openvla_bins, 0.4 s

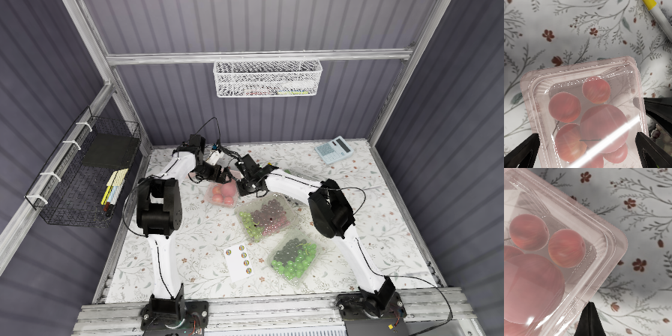R -33 85 1002, -30 22 93, 91 -22 35, 0. L -134 43 985, 43 35 83, 86 10 -49, 93. Camera 870, -1 -64 -77

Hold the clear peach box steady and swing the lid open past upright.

128 128 128 128 128 128 0 128 128 128 128 128 128 255
